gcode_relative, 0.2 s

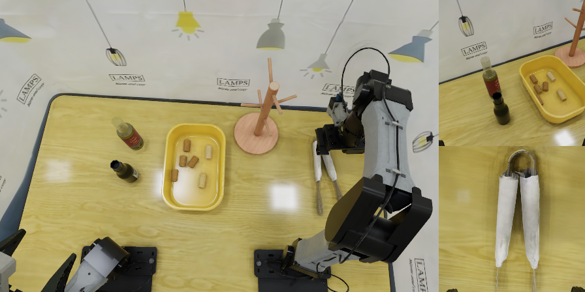R 285 -331 111, -12 2 -99, 7 -100 -3, 77. L 40 245 341, 86 -34 -38, -39 -92 -8, 92. Camera 64 -39 840, 30 1 -95, 2 -100 0

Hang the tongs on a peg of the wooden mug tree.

T1 G91 G1 X0.0 Y-0.3 Z-0.1 A0.0 B0.0 C0.0 S75.6
T2 G91 G1 X-3.2 Y3.4 Z-1.9 A-0.8 B-1.0 C-0.3 S92.2
